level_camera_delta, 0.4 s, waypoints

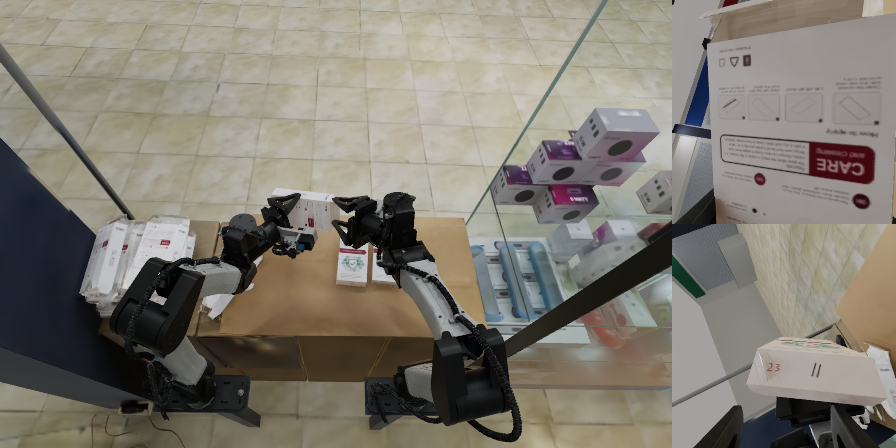R 20 714 491, -72 31 62, -1 89 -45, 57. L -74 769 535, 65 9 75, 16 95 -25, 77. Camera 943, 2 84 54, 100 -2 0

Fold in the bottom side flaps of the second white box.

R501507499498500500501 L498494502503500499498
